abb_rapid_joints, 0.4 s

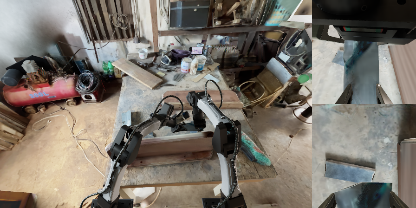R joints 14 130 121 -85 13 105, 420 -218 105, -3 -24 -97, -100 2 2, 74. L joints -34 128 97 -17 41 35, 405 -123 108, 6 -83 -56, -100 -8 1, 37. Camera -83 42 872, 67 1 -75, 0 -100 -2
T_ROB_R: MoveAbsJ [14.0,130.4,120.9,-85.3,13.4,105.4], vmax, fine, tool0;
T_ROB_R: g_MoveTo 74.5;
T_ROB_L: MoveAbsJ [-33.7,128.4,97.3,-16.6,40.6,34.9], vmax, fine, tool0;
T_ROB_L: g_MoveTo 36.5;

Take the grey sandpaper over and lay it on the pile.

T_ROB_R: MoveAbsJ [14.0,130.1,120.3,-84.7,13.4,105.3], vmax, fine, tool0;
T_ROB_R: g_MoveTo 55.4;
T_ROB_L: MoveAbsJ [-33.5,129.3,97.3,-16.1,39.8,34.1], vmax, fine, tool0;
T_ROB_L: g_MoveTo 36.2;
